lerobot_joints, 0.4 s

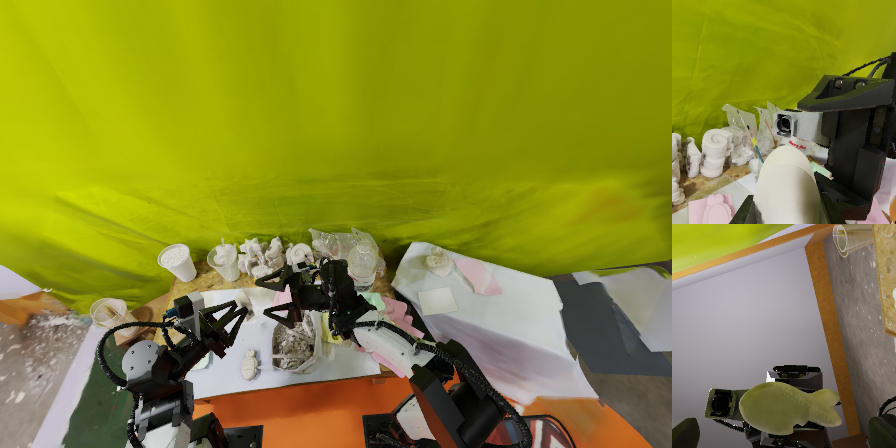R joints 33 82 43 33 -52 102, 256 89 258, 10 99 -7, -30 -3 -95, 93. L joints 18 30 17 15 63 -19, 231 144 264, 70 -72 2, -69 -66 30, 34. Camera -55 -58 862, 65 -4 -76, -7 -100 -1
{"right_j1.pos": 32.8, "right_j2.pos": 81.6, "right_j3.pos": 42.7, "right_j4.pos": 32.6, "right_j5.pos": -51.6, "right_j6.pos": 102.2, "right_grip.pos": 99, "left_j1.pos": 17.7, "left_j2.pos": 30.4, "left_j3.pos": 17.3, "left_j4.pos": 15.2, "left_j5.pos": 63.1, "left_j6.pos": -19.3, "left_grip.pos": 36}

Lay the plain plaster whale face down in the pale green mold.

{"right_j1.pos": 29.9, "right_j2.pos": 83.4, "right_j3.pos": 54.8, "right_j4.pos": 2.1, "right_j5.pos": -52.5, "right_j6.pos": 81.2, "right_grip.pos": 100, "left_j1.pos": 30.5, "left_j2.pos": 32.2, "left_j3.pos": 25.9, "left_j4.pos": -15.5, "left_j5.pos": 76.5, "left_j6.pos": 3.5, "left_grip.pos": 29}
